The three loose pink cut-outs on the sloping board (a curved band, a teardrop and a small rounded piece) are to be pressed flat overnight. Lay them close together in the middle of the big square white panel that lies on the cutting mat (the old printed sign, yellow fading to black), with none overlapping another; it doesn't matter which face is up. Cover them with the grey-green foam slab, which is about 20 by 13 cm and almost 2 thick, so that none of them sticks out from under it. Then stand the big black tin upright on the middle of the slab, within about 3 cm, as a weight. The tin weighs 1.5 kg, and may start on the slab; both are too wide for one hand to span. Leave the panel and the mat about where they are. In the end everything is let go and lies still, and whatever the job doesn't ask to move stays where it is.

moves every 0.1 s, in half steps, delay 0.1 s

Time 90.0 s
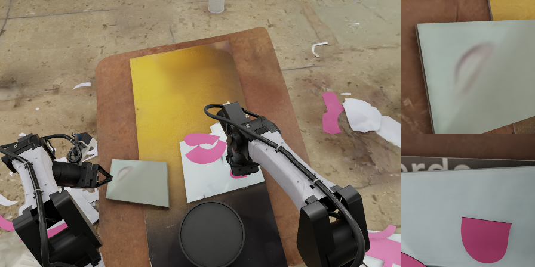C556 R523691358505596529520528406037 L428699346555579527584449479053

R436492607514470499484
R437516605508468495481
R439524599507468493487
R449522578507472495491
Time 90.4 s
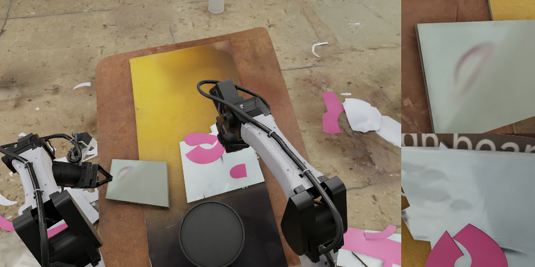C556 R515687376500592539531537412009 L428699346555579527584449479053

R454518562507476495500
R467520537503482494495
R471524528500486496500
R479530512496490496500
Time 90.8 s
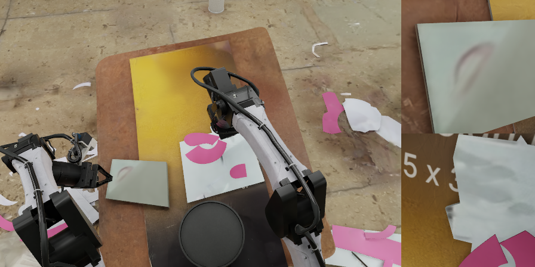C556 R511685384498590543538541417000 L428699346555579527584449479053

R481532506496492498500
R484532503496494498500
R484534501494496497500
R484532501494496497500
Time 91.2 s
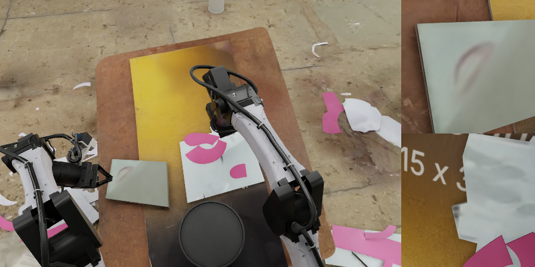C556 R511685385497590544540541418000 L428699346555579527584449479053

R484532501496496498500
R486530499496496498500
R488520497
R494518495
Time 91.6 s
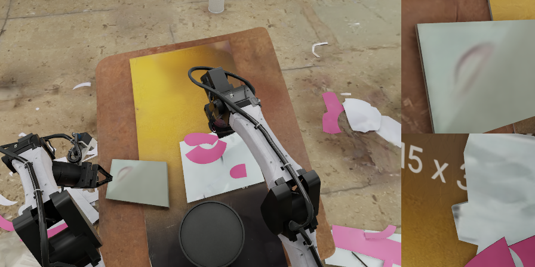C556 R509687385497590543541540418000 L428699346555579527584449479053

R498514498
R502508498
R502504500
hold
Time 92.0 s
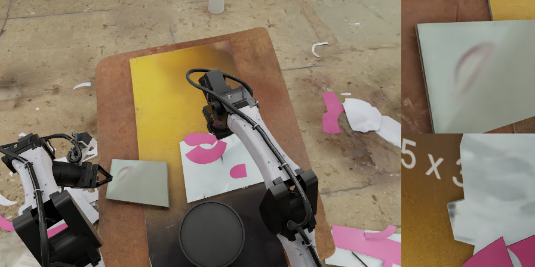C556 R509689385497591542542539418000 L428699346555579527584449479053

hold
hold
R497518506500500500514
R495534512500500500507
R495540510
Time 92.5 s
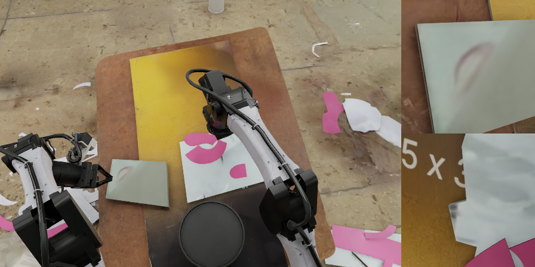C556 R508690386497590543542541419008 L428699346555579527584449479053

R498542504
R500532502
R500524500
R502518500
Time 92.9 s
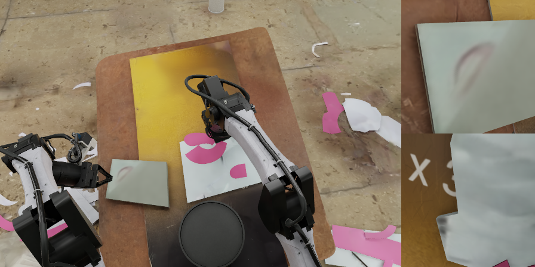C556 R508697387497591542542539418004 L428699346555579527584449479053

R502512500
R502510500
R502508502
R504504500
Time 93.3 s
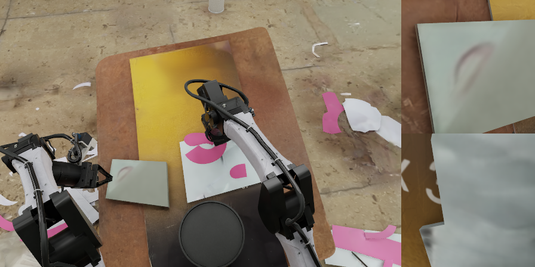C556 R507700388497591542542539418004 L428699346555579527584449479053

R506504497
R507504495
R507504493
R507504493
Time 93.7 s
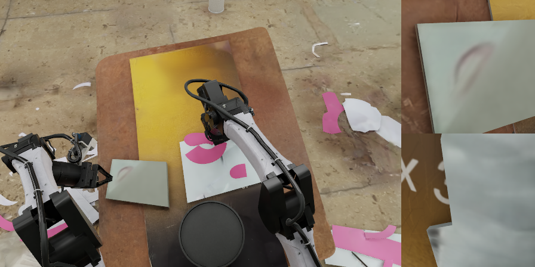C556 R507700388497590543542540419004 L428699346555579527584449479053

R507504493
R507504495
R507504493
R507504495
R505504486
R504504482
R502504480
R500506476
R498506474
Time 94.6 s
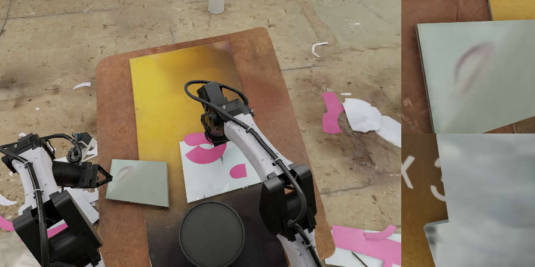C556 R507700387496590544542541419004 L428699346555579527584449479053

R498506472
R502506476494502499500
R504504482494504499500
R507502489
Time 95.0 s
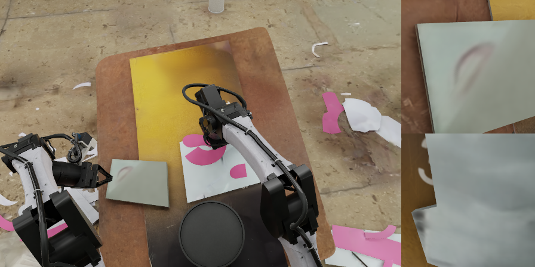C556 R506701385496590543543540419004 L428699346555579527584449479053

R507502489
R507502489
R507502489
R507502489
R507502489
R497504484498496498500
R485504483500488496500
R474506478500488496500
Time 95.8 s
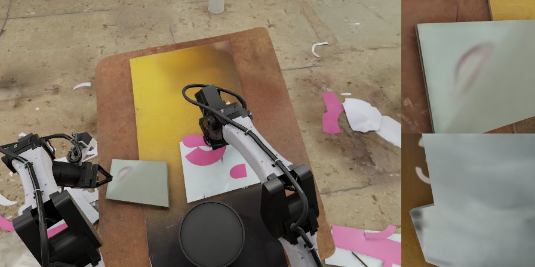C556 R505701384496590543544541420004 L428699346555579527584449479053

R462508479498490498500
R458508480498494498500
R461506487
R472502498
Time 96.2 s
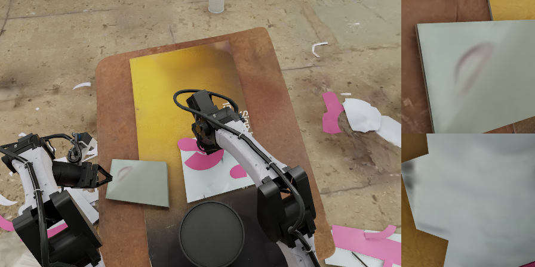C556 R498702380494591542549539422004 L428699346555579527584449479053

R478500502500502502500
R482500502
R480500502
R482500502
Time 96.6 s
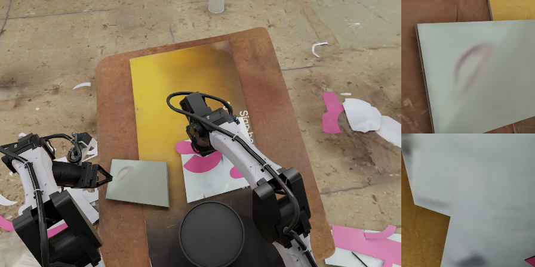C556 R496703379494591541549539422004 L428699346555579527584449479053

R484500499
R486500497
R490502497
R492502497
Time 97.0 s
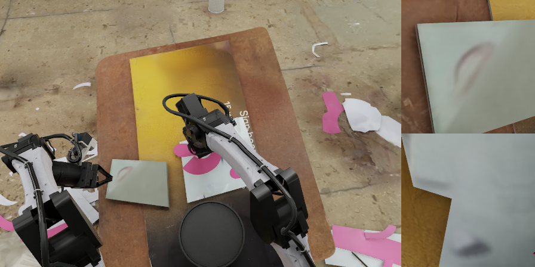C556 R493703378493591541549539422004 L428699346555579527584449479053

R496502496
hold
hold
R504500496
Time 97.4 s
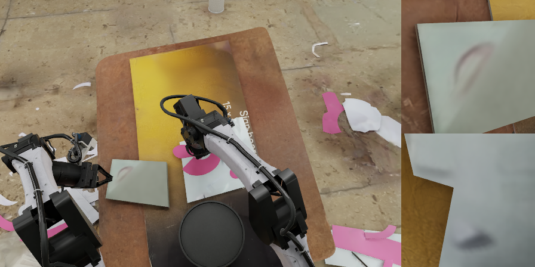C556 R492703378493591541549539422004 L428699346555579527584449479053

R502500496
R502500496
R504500496
R504500496
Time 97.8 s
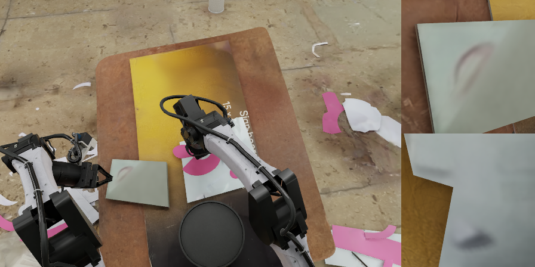C556 R492703378493591542549540422004 L428699346555579527584449479053

R504500498
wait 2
R516498503498504500500
R529498509496508500500
R549494512498508500500
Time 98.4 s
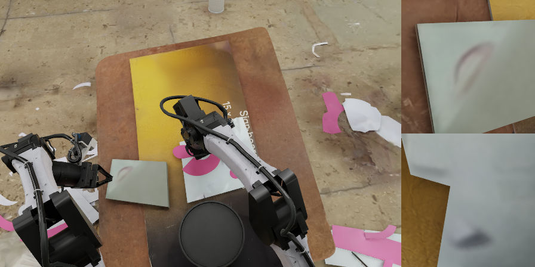C556 R492703378493591542548539422004 L428699346555579527584449479053

R563492518500508498500
R577492511500506498500
R578492507
R563498488
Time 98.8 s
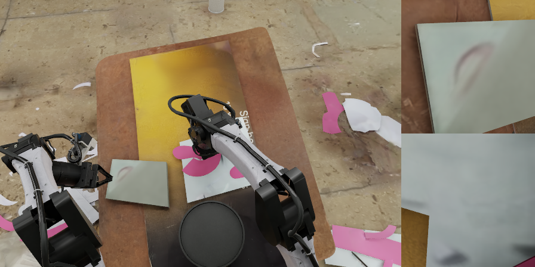C556 R501703377495591541545538419004 L428699346555579527584449479053

R545502472
R529504462
R521506462
R515504471
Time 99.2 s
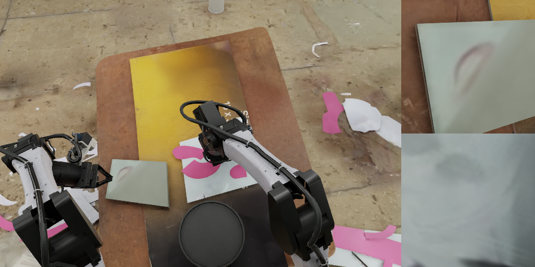C556 R506703372496591541545539419004 L428699346555579527584449479053

R510502481
R507494491
R504488496
R500472500
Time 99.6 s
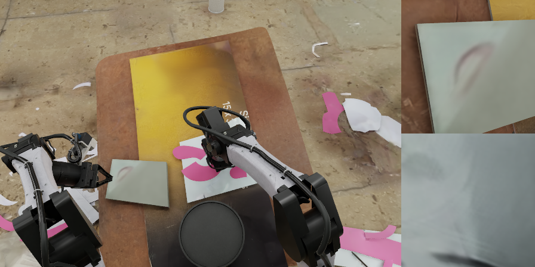C556 R508704368496591540545538419004 L428699346555579527584449479053

R498454502
R493434505 L512498505494492499500
R486412519512500505500 L523498510488482501500
R504410522512484499507 L545494518476464500500
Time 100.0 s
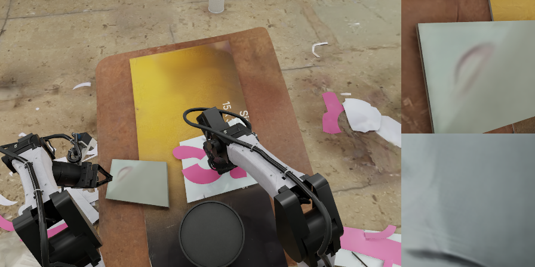C556 R510703364499594534546530417004 L428700346554579528584449483053

R529420517511468493507 L566484524466452501500
R566428508506444480517 L588470532458434502500
R594426502502426474514 L593468534452420502500
R617430492497412470521 L594472532448406501500
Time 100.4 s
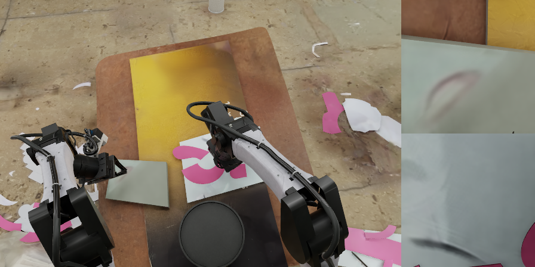C556 R515698363502595531560524424020 L439700351549583526585448507053

R619438488493402467515 L590480532448400501500
R616442486491394469520 L586484532449394504500
R614446486491390471514 L582482531453392506500
R600448487492398477516 L579478537459388508505
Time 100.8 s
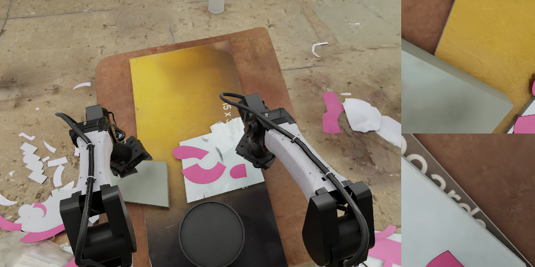C556 R537694358507598521589503454048 L457699357538590521573457553053

R587450490492406481511 L574468549467388513505
R560454497497424488509 L574472549471386513500
R542458506501440494500 L572490549471386513500
R521458514508460499500 L561510539473394512500
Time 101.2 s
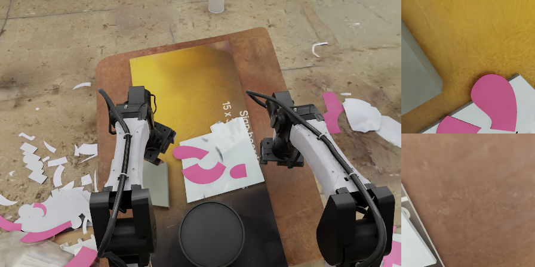C556 R552692354510599513599490493064 L474692364525595521539470587057

R509456517512476503500 L549516536479404512500
R500456518514486503500 L528510527487426511500
R500456520516492505500 L512506523493444511500
R500456520516496505500 L499508514497464510500
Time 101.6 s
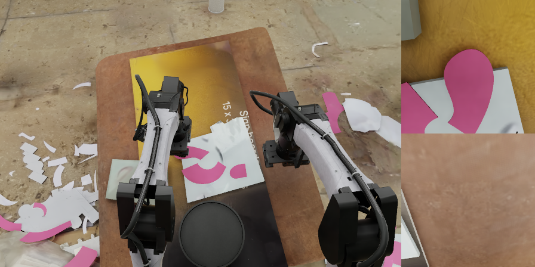C556 R554692353511599512599488506065 L484692369514597517502482598057

R500456518516498505500 L493510511499478510500
R500462518514498505500 L493512505497486508500
R498472518510498505500 L496512504497492508500
R497486514506500503500 L495512506499496508500
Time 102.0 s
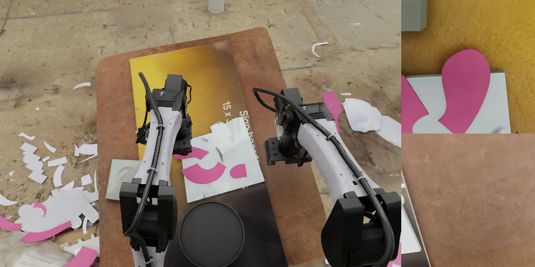C556 R554687355509598517599490507065 L484692370512598518491483598057

R497496506 L496512504499496508500
L498512502497498506500
L498508500
L498504502
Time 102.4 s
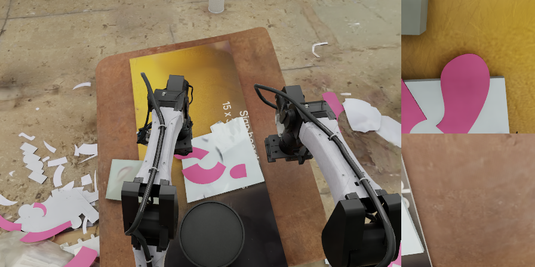C556 R554686355508598518599490507065 L484693370508598517490483598057

hold
hold
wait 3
L502516500502506500500
L502534500502510502500
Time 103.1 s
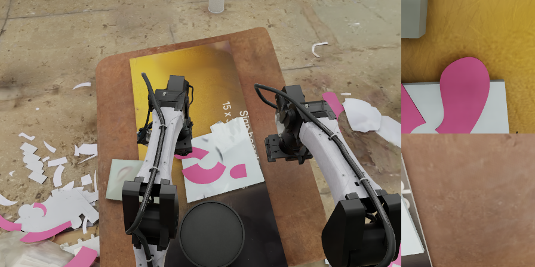C556 R554686356508598518599490507065 L484694371508598518490483598057

L500546496498510502500
L501538492498508502500
L502530496500506502500
L501528494
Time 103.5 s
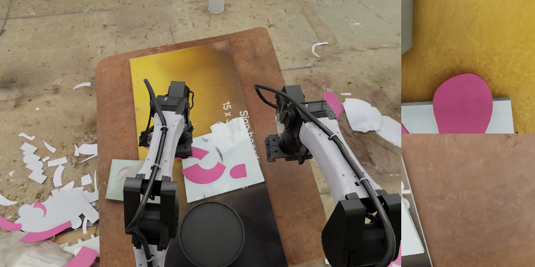C556 R554686356508598518599490506065 L484701371508598517493483598057

L501522494
L501522494
L501524492
L501524494
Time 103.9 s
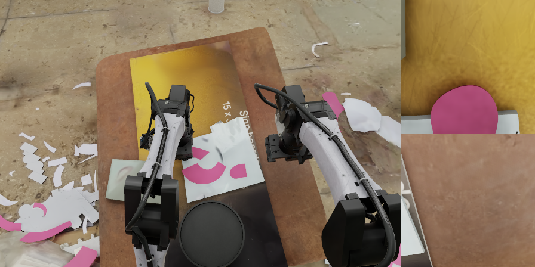C556 R554686356508598518599490506065 L484703372508598518493483598057

L501526494
L501522492
L499520490
L499516492
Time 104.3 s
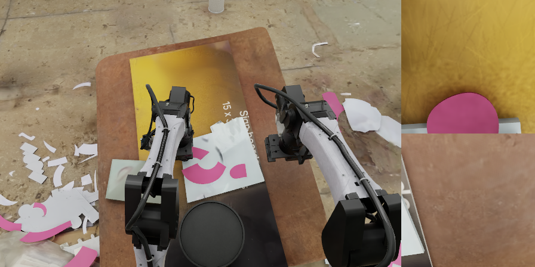C556 R554686356508598518599490506065 L484705372508598518493482598057

L499514492
L501514492
L499514492
L499512492
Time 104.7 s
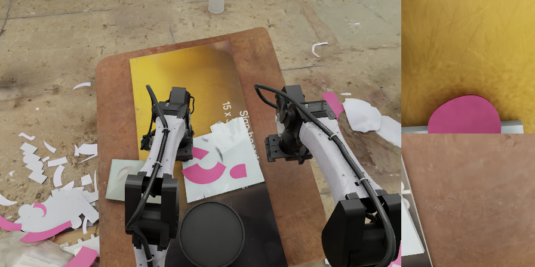C556 R554686356508598518599490506065 L484705372508598518493482598057

L501512492
L501512492
L499514492494502499500
L499516492488502501500
L501516492490502501492
L500514500494502499492
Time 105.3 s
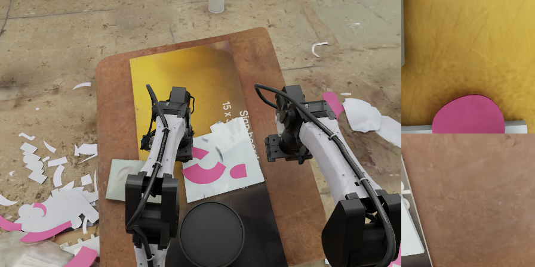C556 R554686356508598518599490506065 L484705371507598516494485599054

L500516498
L500516498
L500516498
L500514498
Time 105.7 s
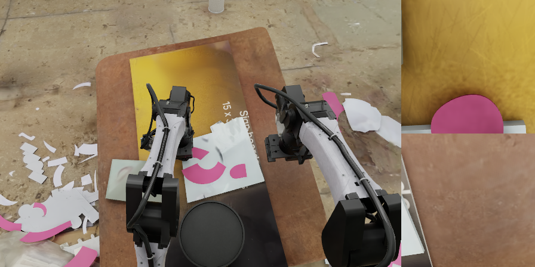C556 R554686356508598518599490506065 L484705371507598516495485599050

L500514498496500500491
L500514498496500500491
L500516496
L501516494
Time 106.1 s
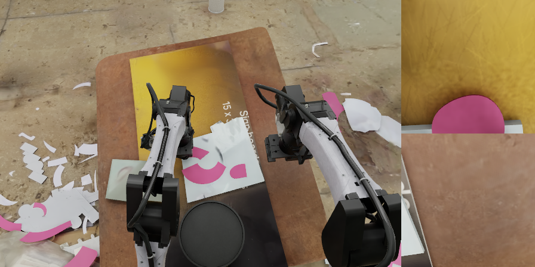C556 R554686356508598518599490506065 L484705372507598516495485599044

L501514494
L501514494
L501514494
L501514494
L501516494
L501514494
L501516494
L501516494
L501514494
L501514494
L505512494
L510508495496496498500
L524504498496492498500
L538500501498488496500
L552498505498484496500
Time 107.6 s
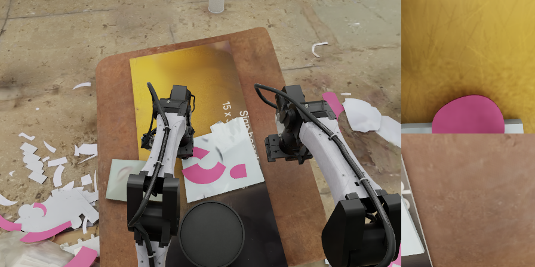C556 R554686356508598518599490506065 L485705372507599515493485599044

L554498505498484496500
L544500506500484496500
L534500505500484496500
L528502502498486496500
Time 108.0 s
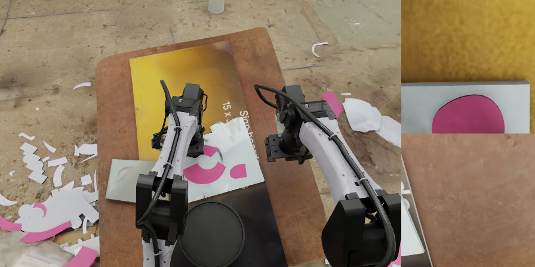C556 R554686356508598518599490506065 L492704373507598516488485598044

L530500505498488496500
L530500505500490496500
L528502502500492496500
L526502500498492496500
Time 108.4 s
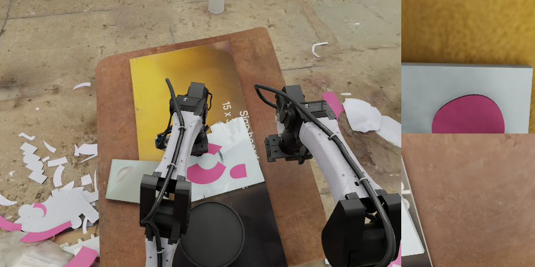C556 R554686356508598518599490506065 L494704374507598516483485597044

L530502501498492496500
L526502500500492496500
L522502498500494496500
L518504496
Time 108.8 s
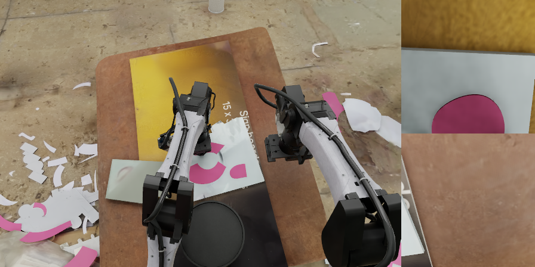C556 R554686356508598518599490506065 L496704374507598516480485597044

L516504495
L516504495
L516504495
L514504495
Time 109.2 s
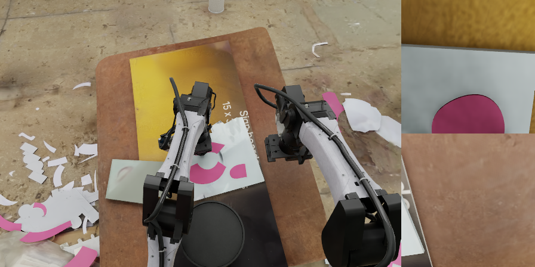C556 R554686356508598518599490506065 L496704374507598517480485597044

L514504495
L516498497
L518492498498496498500
L518492500
L514492501
L506494501
L502494502
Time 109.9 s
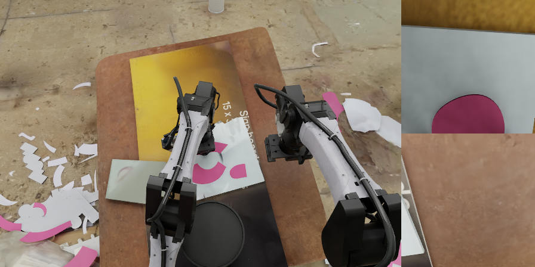C556 R554686356508598518599490506065 L499704374507598516479485597044

L502494502
L502494502
L502494500
L502494500
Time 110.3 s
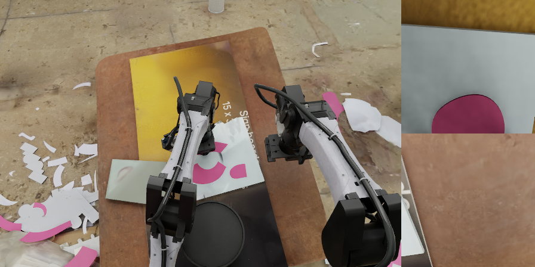C556 R554686356508598518599490506065 L499704374507598516478486596044

L502496500
L502496500
L502496500
L500496500
L500496500
L500496500
L500496500
L500496500
L500496500
L500496500
L500496500
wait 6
L500498498
L503498494
L501498494
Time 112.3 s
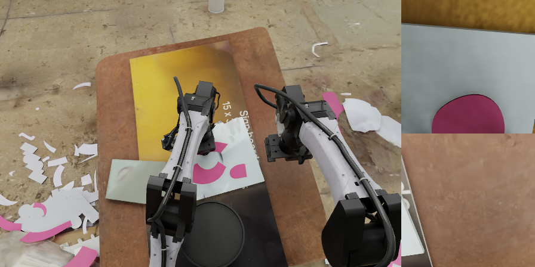C556 R554686356508598518599490506065 L499704374507598516478486596044

L500498496
L502498498500500500505
L502498498500500500505
hold
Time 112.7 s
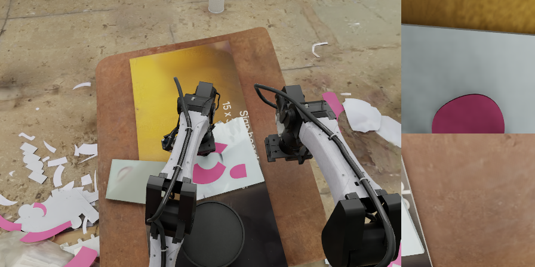C556 R554686356508598518599490506065 L499704374507599516478486596048

hold
hold
hold
L500488500502500498500
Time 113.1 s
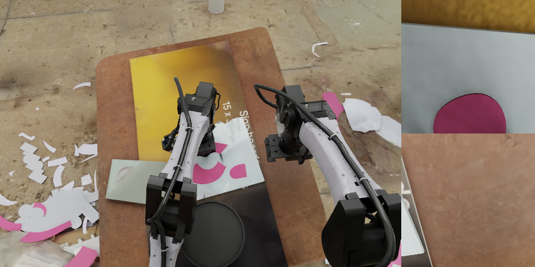C556 R554686356508598518599490506065 L499704374507599516478486596048

L500478502504500498500
L502462504508500497500
L501448506512500497500
L501436508514500497500
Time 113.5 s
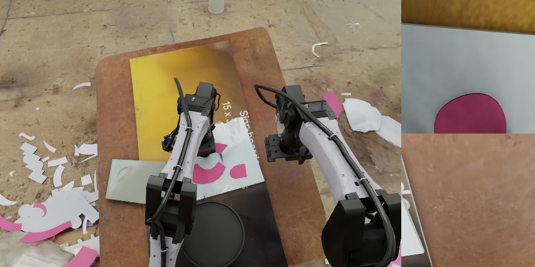C556 R554686356508598518599490506065 L499703373507599515478486597048

L501432510516500495500
L500446500514508499500
L497460490510514501500
L493472467508528505507
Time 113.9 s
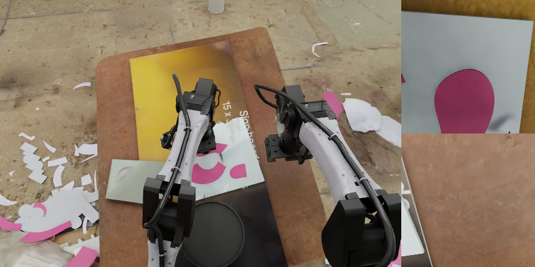C556 R554686356508598518599490506065 L499698373508598519478483596048

L490478453507540509507
L488478435505554512510
L486476427507564515507
L486478429507566515508
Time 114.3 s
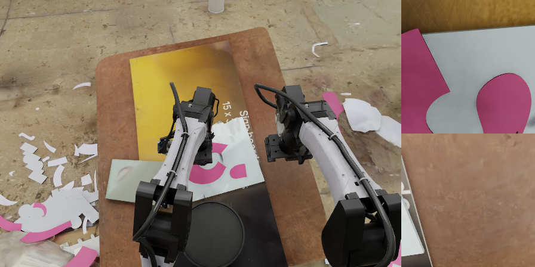C556 R554686356508598518599490506065 L497697361508598517501483598061

L486480433507566513505
L490482453505554510505
L493484467505544508500
L497486488506530505500
